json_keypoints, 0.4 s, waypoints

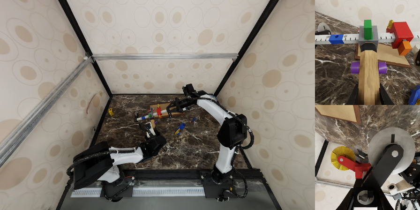R 382 -23 214, -1 82 -57, -96 -16 -22, 30. L 278 87 132, 95 -1 -32, 10 -94 32, 28. Camera -55 64 799, 63 -1 -77, -1 -100 0
{"right": {"points": [383.3, -121.3, 282.4, 406.4, -18.6, 219.6, 358.4, -26.6, 208.6]}, "left": {"points": [163.8, 87.3, 169.6, 280.1, 64.2, 139.4, 275.2, 109.1, 124.1]}}

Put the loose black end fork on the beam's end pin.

{"right": {"points": [383.0, -116.8, 275.8, 391.3, -16.5, 209.7, 372.1, -19.8, 205.3]}, "left": {"points": [162.3, 85.7, 169.5, 276.9, 73.9, 134.3, 275.1, 92.8, 127.9]}}
